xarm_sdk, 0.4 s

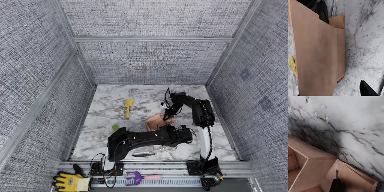R 347 -96 13, -32 56 -77, 37 -67 -64, 0. L 193 -71 133, 61 -1 -79, -73 -39 -56, 60. Camera -124 72 881, 64 0 -77, 0 -100 0
right.set_servo_cartesian([347.1, -95.8, 13.2, -140.0, 0.7, 29.4])
right.set_gripper_position(0)
left.set_servo_cartesian([193.0, -71.0, 133.3, -144.8, -14.5, -71.8])
left.set_gripper_position(551)

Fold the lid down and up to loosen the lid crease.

right.set_servo_cartesian([350.7, -101.6, 6.4, -141.9, 0.6, 29.3])
left.set_servo_cartesian([206.5, -63.5, 143.1, -153.3, -16.5, -69.2])
